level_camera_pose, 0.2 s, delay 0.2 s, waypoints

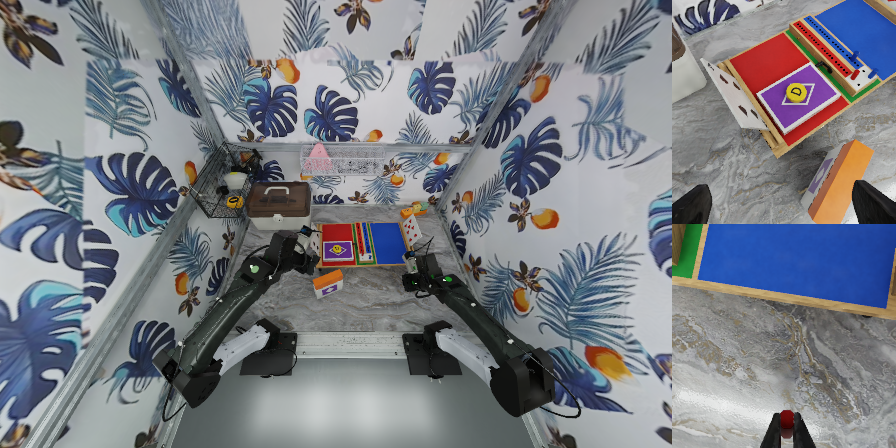R 299 792 345, -16 87 46, 97 7 22, 9. L -97 629 370, 37 68 63, 86 0 -51, 89. Camera 899, 1 78 63, 100 -1 0
R575698336484587546597507522009 L476657342537568563586500449089

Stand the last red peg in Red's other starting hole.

R551680352470547583595508531000 L476657342536569563586501449090
